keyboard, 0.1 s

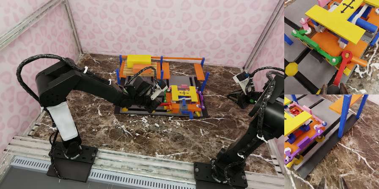R 417 607 551, -50 58 65, 79 0 61, 19. L 80 652 546, 65 64 42, 54 1 -84, 17. Camera 746, 0 74 67, 100 0 0

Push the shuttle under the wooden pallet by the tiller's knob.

L> x5
